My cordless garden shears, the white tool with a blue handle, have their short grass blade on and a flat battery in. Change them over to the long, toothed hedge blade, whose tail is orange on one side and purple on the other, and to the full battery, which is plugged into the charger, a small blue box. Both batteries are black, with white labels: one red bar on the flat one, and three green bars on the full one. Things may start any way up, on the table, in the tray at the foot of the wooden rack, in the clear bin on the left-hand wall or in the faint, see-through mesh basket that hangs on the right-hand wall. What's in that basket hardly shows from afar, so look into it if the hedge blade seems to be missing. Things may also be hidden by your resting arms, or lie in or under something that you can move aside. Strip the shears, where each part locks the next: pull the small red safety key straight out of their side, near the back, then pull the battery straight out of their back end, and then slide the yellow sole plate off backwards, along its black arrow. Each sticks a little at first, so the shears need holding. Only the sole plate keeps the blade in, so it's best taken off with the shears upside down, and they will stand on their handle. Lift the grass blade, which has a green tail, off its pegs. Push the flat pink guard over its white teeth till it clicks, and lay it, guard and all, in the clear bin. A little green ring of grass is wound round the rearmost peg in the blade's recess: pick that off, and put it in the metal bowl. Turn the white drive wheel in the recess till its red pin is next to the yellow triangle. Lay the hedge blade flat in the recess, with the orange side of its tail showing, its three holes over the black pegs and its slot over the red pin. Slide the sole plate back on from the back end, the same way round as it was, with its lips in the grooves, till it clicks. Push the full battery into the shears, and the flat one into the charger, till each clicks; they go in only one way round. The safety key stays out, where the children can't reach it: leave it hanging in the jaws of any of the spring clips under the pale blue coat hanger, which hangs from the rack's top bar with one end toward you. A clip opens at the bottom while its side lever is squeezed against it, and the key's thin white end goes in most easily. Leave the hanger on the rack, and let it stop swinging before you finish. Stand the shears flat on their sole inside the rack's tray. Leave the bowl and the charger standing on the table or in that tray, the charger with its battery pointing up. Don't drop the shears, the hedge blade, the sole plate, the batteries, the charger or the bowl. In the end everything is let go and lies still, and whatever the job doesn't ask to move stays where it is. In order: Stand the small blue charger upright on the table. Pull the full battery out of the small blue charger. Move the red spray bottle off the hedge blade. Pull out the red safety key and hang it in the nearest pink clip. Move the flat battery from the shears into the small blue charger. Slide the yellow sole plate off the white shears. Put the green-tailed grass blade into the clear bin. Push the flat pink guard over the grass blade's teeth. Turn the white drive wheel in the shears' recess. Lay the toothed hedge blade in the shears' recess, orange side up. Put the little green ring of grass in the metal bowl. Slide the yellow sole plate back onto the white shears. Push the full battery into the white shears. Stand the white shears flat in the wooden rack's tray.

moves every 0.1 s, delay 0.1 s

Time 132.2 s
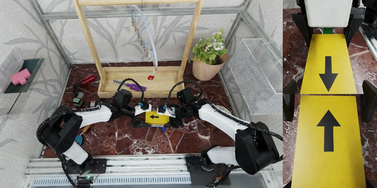C556 R526696340439579507508498600072 L506690340589546494492501400091

L499504502
L499503502
L500502502
L500501501
hold
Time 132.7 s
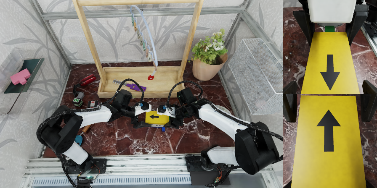C556 R526696340439579507508498600072 L506691341588547496494502400091

hold
hold
L500500499499501500495
L500500499499500500495
L500500499499500500490
L500499499499500499490
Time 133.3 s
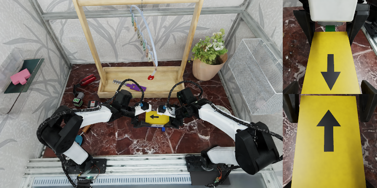C556 R526696340439579507508498600072 L506691341588547496495502400085

L500500499500501499490
L500499499500501499490
L500499500500501499490
L500499500500501499490
L500499500500501500490
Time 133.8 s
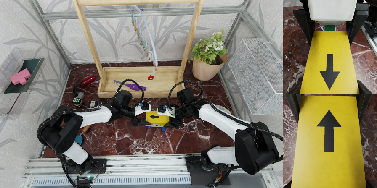C556 R526696340439579507508498600072 L506691340588547496495501400069

L501499499500501500495
L501499499500501500495
L500499500500501500495
L500499500500500500505
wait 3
R502501500 L496500502500499501500
R504502501499501499490 L493500503500497503500
R506503500 L490501503499497505500
R507504500499501497490 L488501502499496506500
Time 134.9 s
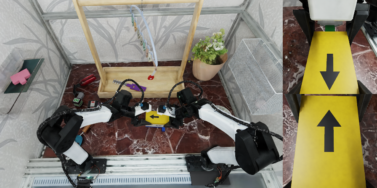C556 R526696340439579507508498600072 L506691340588547496495501400069

R506504500499501497490 L486501503499495507500
R507505500499501497490 L484502503499494507500
R508506500499502496490 L484503505499493508500
R510507501500502495490 L483504506500493508500
R510507502500502495490 L474505507500494507500
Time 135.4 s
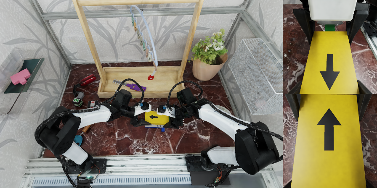C556 R525696339438578505507499600072 L505691340587549495495499400069

R509506503501502495490 L467504509501494505500
R507505503501502496490 L459504508502496503500
R505504502501501497490 L453504508503498501500
R504503502 L453503507503499499500
R503502502501500498490 L458502506503499499500
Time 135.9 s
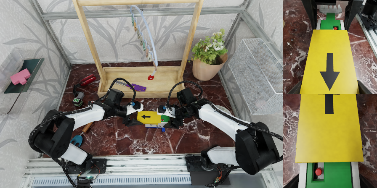C556 R525696339438579506508499600072 L493691341586550495496498400069

R502501502 L465501504504499499500
R502501501 L476501503504499501500
R502501501501499499490 L480500502504499501500
R502501502 L482499502504500500500
R501500502 L482499502
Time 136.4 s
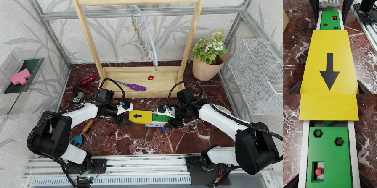C556 R526696340439579506508498600072 L483692342588548495495499400069

R500500501501499500490 L484498502
L486498502
L488497501502500500500
R500499502 L489497501
R499499502 L490497500501501499500
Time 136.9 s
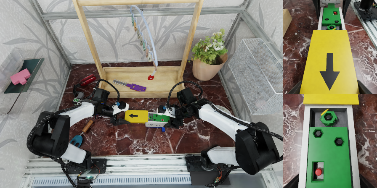C556 R526696340439579506507497600072 L477692343588547496495501400069

L493497500
L496497499
L498497499
R500499502 L499496499
R499499502 L499496500
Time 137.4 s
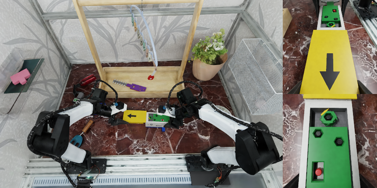C556 R526696340439579506507497600072 L476692342588548496494502400069

L499496501
L499496501
L500497501
hold
hold
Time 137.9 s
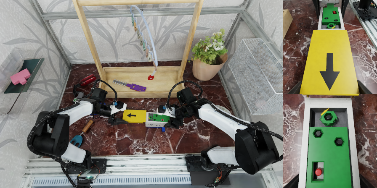C556 R526696340439579506507498600072 L475691343588547496494502400069

hold
R500500500500500501521 L490504489500499501500
R500500500500500501521 L480508479500498501500
R500500500500500501519 L481508478
L483516471499499502500
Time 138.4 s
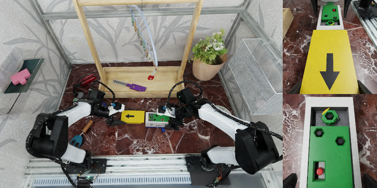C556 R526697339439579505507498600091 L472692341588547498497502400069

R499499501 L486523468499499502500
L484529464499498502500
R504487501 L483531465500498502500
R510476500501500500500 L484530470502498503500
R513468500 L485528473503498503500
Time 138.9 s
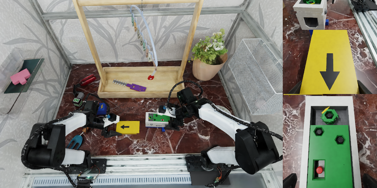C556 R527696340440580505507499600092 L466701328588548499500498400069

R509473497 L490520482503500503500
R508478493499499495500 L494520489503500502500
R508482490497498491500 L496521494503501502500
R509480493497499489500 L496525492
R510484494498499489500 L496523492
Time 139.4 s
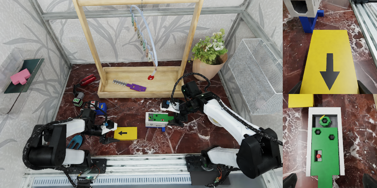C556 R530685341442581507508496600092 L463708323587549501502500400069

R509494492497499490500 L497516495502500503500
R509498492496500489500 L498514495
R508498493497500489500 L498512496
R507495496498500489500 L498514495
R508494497499500489500 L498514494498500502500
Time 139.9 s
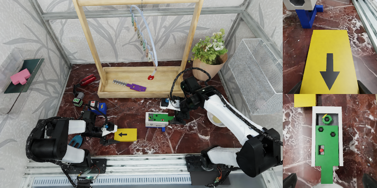C556 R532680340450586506506497600092 L462711323587549503502502400069

R508494497498500489500 L498515493498500503500
R508495497498501489500 L498513493
R507498496498501492500 L498511493
R506501496498501494500 L498509493
R505502496498501496500 L498509492498500503500
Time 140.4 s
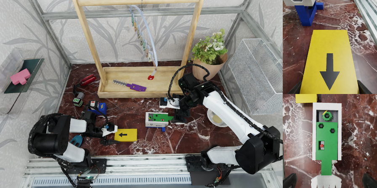C556 R533678340457590505505497600092 L462713324587549503502503400069

R503501498499501496500 L498509492498500503500
R502501499500501497500 L498509491497500503500
R502501499 L498507493497500502500
L499505496
L499503498
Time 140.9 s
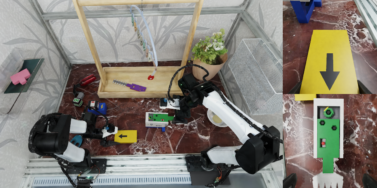C556 R534678339460591504505498600092 L462715322587550502502501400069

hold
hold
hold
R505500500500500497460 L500501499500500501523
R510502500499500493460 L500501499500500501523
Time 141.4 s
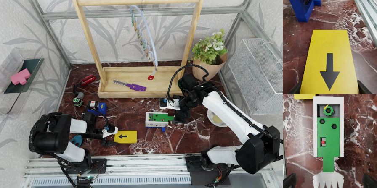C556 R534678339461592504506498600083 L462715322587550502502500400073

R509502500499500494470 L499501499500500501515
R506503499499499495491
R504503499 L499486499
R502502499 L499471499
L499463500
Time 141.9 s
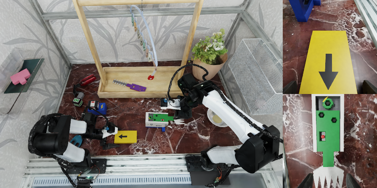C556 R536678339466594504507498600045 L462714321586551502502501400092

L495458506499494498500
L490459506495489498500
L488461506494487497500
L486459510494485496500
L484460513493482495500
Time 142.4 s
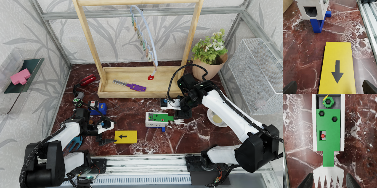C556 R537679339467594504506498600045 L458700325585551513512507401092

L487465511494484495500
L487463512495484494500
L485460514495482493500
L486463515496484494500
L486460516498483493500
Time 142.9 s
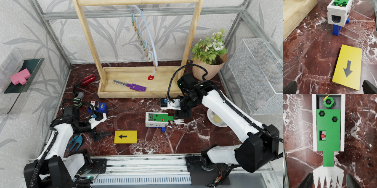C556 R537679339467594504505498600045 L450689331580551531534504406092

L486458516498482493500
L487461515499484493500
L486458517499483493500
L484458518499482493500
L486461516499483494500
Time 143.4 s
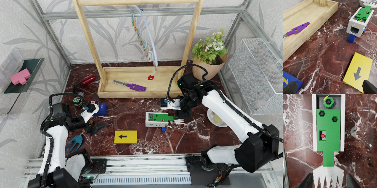C556 R537679339467594504505498600045 L444677336573549547554501416092

L484458517501482495500
L482458519501481495500
L482462519501482496500
L480459521502481496500
L478456522502480496500
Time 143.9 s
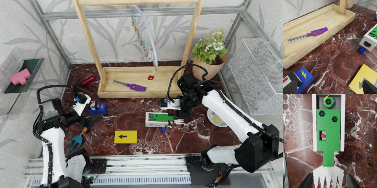C556 R537679339467594504505498600045 L438666341564547561571497429092

L480459521503481497500
L479455522504481498500
L478454522504479498500
L481457520504482498500
L480454521505481498500
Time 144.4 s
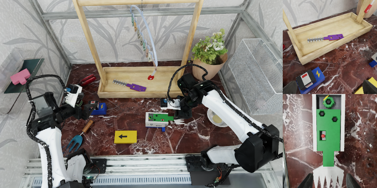C556 R537679339467594504505498600045 L431654348549546574585494448092

L478454521504480498500
L480456520505482498500
L478454521505480499500
L477453521505479498500
L479455519506481499500
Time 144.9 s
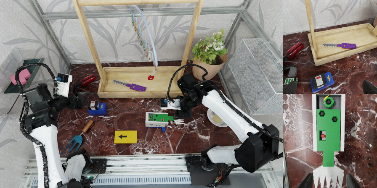C556 R537679339467594504505498600045 L424643354532546583594492468092

L477453520506480499500
L475453520506478498500
L478455518506480498500
L475454516506479498500
L472454514504477498500
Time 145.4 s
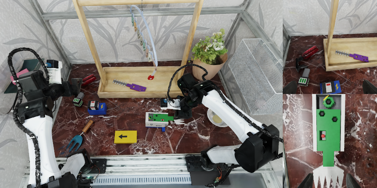C556 R537679339467594504505498600045 L416632361513547587599491490092

L475459512504481499500
L470463509502479498500
L465468505500478498500
L469471503500481498500
L464474500499481499500
